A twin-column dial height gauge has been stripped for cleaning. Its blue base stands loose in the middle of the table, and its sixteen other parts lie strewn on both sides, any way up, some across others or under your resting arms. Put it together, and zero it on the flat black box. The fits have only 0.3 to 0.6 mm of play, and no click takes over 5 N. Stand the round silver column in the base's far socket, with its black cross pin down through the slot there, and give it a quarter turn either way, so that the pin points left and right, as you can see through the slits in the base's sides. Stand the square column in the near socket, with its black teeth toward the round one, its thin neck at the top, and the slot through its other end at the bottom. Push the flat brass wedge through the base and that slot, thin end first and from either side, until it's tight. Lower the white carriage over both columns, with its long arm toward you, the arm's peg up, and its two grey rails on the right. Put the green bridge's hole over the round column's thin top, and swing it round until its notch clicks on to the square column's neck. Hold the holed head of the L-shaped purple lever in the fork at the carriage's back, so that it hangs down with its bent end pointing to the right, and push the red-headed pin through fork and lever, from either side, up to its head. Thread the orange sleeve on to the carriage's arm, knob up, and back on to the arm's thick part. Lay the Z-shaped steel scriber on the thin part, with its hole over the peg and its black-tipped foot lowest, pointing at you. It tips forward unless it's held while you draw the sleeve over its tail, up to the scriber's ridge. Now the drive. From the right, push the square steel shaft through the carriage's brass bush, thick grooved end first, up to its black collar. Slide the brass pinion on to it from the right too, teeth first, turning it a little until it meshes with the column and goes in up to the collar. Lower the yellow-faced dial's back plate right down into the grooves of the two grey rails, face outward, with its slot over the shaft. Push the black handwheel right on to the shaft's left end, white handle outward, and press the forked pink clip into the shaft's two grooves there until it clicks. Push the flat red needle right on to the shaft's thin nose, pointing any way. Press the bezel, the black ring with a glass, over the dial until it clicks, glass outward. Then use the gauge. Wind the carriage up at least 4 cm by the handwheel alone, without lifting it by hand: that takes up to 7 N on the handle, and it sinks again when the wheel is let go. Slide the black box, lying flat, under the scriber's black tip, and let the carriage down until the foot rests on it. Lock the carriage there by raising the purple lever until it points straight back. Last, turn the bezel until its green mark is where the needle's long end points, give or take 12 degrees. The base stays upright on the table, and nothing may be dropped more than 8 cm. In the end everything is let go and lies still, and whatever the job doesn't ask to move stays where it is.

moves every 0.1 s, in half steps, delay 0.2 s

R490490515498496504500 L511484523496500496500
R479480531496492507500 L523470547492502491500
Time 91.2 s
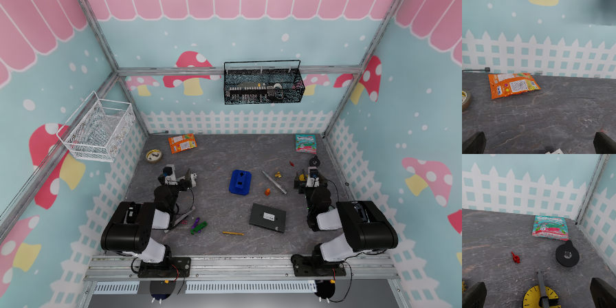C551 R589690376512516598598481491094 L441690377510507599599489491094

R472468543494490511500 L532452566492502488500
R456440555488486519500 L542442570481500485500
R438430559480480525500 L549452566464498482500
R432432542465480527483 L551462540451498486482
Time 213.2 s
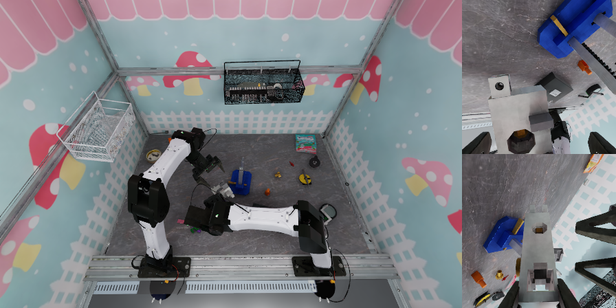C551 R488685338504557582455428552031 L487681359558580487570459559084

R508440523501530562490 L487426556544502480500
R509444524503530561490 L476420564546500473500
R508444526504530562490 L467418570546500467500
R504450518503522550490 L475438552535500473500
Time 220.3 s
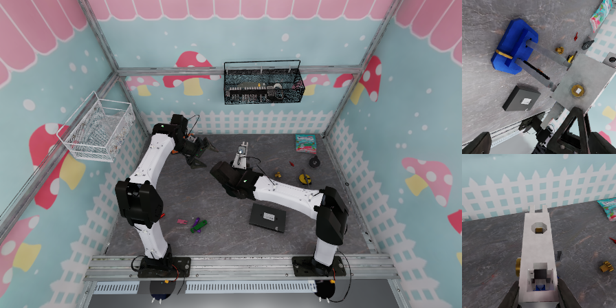C551 R510664374517541590598500482031 L482666373573567510559431542084

hold
hold
R500500500
R500502500
R500504500
R500506500499500499490
R500506500
R500504500
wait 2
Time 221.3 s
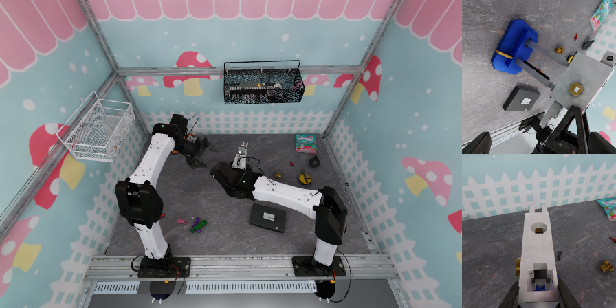C551 R510665374517541590598499482031 L482666373573567510559431542084

R500504500
R500506500
R500508500
R500510500
R500508500
R500506500
hold
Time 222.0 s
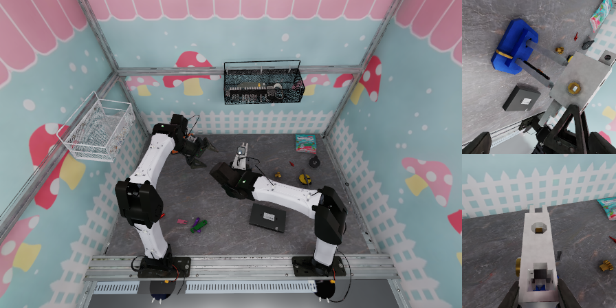C551 R510665374517541590598498482031 L482666373573567510559431542084

hold
hold
hold
hold
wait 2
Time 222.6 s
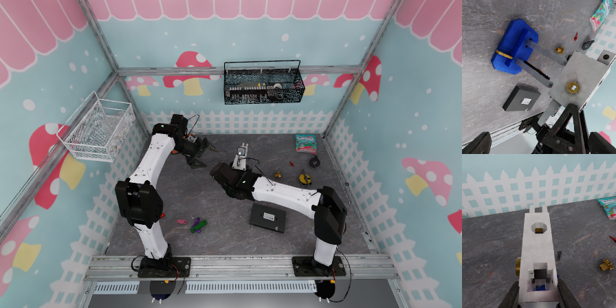C551 R510666374517541590598498482031 L482666373573567510559431542084

hold
R497514500
R497528500
R499542501
R499546501
R499544501
